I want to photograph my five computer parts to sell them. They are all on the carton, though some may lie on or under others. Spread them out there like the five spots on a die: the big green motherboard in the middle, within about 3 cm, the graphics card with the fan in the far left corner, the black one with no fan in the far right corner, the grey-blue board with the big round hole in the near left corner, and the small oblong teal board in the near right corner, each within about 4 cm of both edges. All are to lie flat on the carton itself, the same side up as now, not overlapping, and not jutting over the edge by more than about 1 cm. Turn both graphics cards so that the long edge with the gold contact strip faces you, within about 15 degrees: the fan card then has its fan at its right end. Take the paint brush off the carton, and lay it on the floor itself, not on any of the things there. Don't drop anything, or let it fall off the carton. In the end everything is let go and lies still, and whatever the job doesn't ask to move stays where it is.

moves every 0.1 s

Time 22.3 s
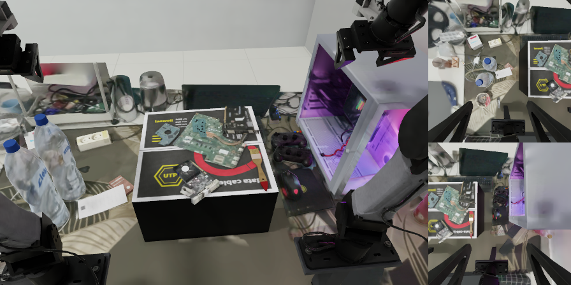C543 R579577391496588548600499510092 L399578374494588547599501511092

R493513499499500500460
R485526498498500500460
R482531497498500500466
R480528497501501500486
R482524500504503499493
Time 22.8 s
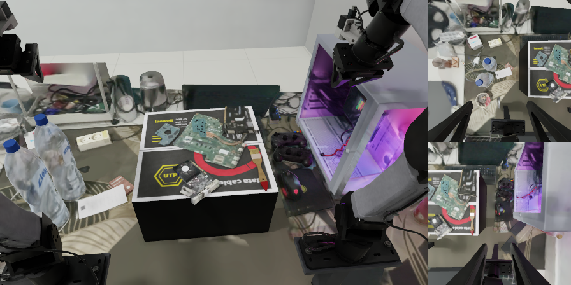C543 R572590389494591541599501513040 L399578374494588547599501511092

R482526500504503499500
R482527501504503500500
R482528502504504500500
R482527503504504500500
R481527503504504500500
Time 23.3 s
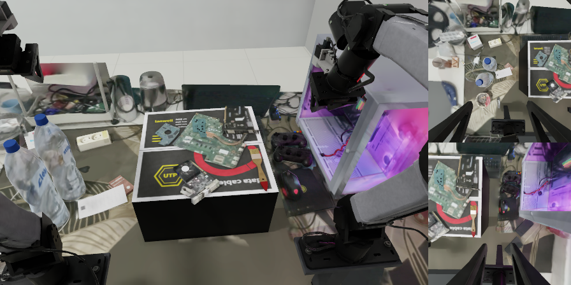C543 R564605387494592538599500514040 L399578374494588547599501511092

R481528503504504500500
R482527503504504500500
R481527503504504501500
R480528504504505501500
R480528504504504501500
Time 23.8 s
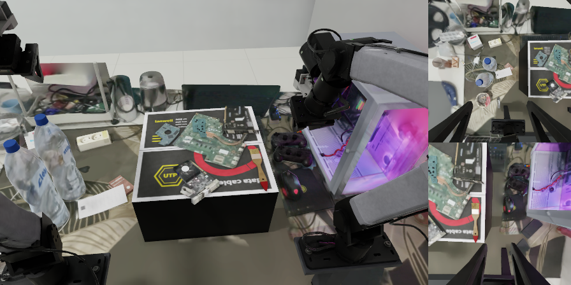C543 R555619385494593536599500515040 L399578374494588547599501511092

R478530504503504500500
R477532504502504500500
R477533504501504500500
R476532503501505500500
R476529503502505500500
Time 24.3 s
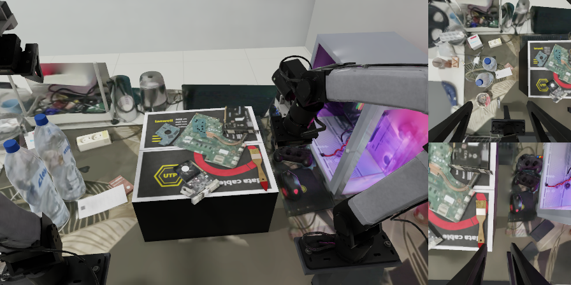C543 R545633384494594534599500515040 L399578374494588547599501511092

R476527503502504500500
R483520503502504500500
R486515504502505500500
R487512503502504500500
R488513501501503500500
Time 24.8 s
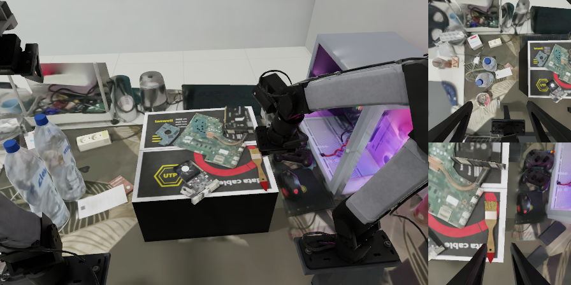C543 R538640384494594534599501514040 L399578374494588547599501511092

R491512499501503499500
R494510499500503499500
R494509499500503498500
R495509499500503498500
R495509498500502498500
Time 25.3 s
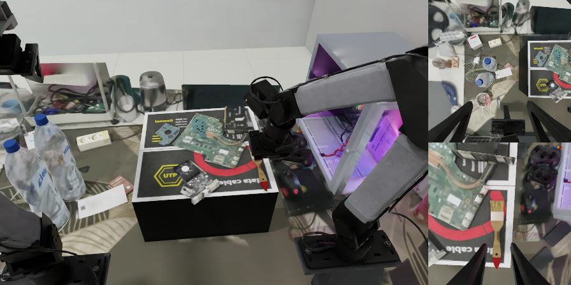C543 R534644384494594534599502514040 L399578374494588547599501511092

R495507499
R497506499
R500505499501502498500
R502503500501502498500
R503503499501502498500
